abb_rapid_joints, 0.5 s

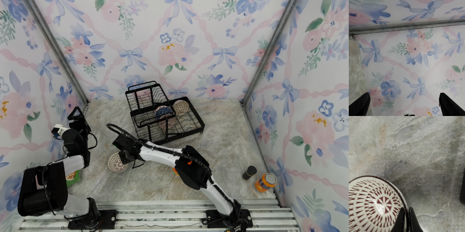R joints 62 132 109 -36 6 28, 282 188 71, 33 39 -86, 56 -81 -16, 6. L joints 13 84 30 59 -5 -84, 413 412 248, 95 30 9, -6 -12 99, 93. Camera -125 -42 895, 64 -2 -77, -1 -100 2
T_ROB_R: MoveAbsJ [61.8,132.1,109.3,-36.4,6.1,28.1], vmax, fine, tool0;
T_ROB_R: g_MoveTo 6.2;
T_ROB_L: MoveAbsJ [12.7,83.9,30.2,59.4,-5.0,-83.6], vmax, fine, tool0;
T_ROB_L: g_MoveTo 93.0;

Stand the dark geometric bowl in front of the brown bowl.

T_ROB_R: MoveAbsJ [59.4,109.1,85.4,-23.1,4.2,7.0], vmax, fine, tool0;
T_ROB_R: g_MoveTo 0.0;
